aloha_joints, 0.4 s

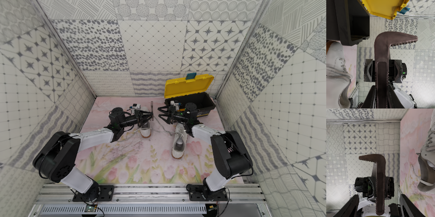R joints 16 97 52 40 -57 86, 380 -50 239, 29 95 -5, -4 -4 -100, 64. L joints -25 97 49 45 44 -89, 365 7 236, 36 -93 -4, 5 -2 100, 18. Camera -43 -61 800, 63 -1 -78, 0 -100 1
[-0.444, 1.698, 0.855, 0.779, 0.762, -1.548, 0.20, 0.285, 1.701, 0.905, 0.698, -0.991, 1.500, 0.71]

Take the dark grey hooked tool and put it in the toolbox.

[-0.444, 1.680, 0.851, 0.799, 0.763, -1.546, 0.00, 0.304, 1.708, 0.891, 0.800, -0.908, 1.563, 0.71]
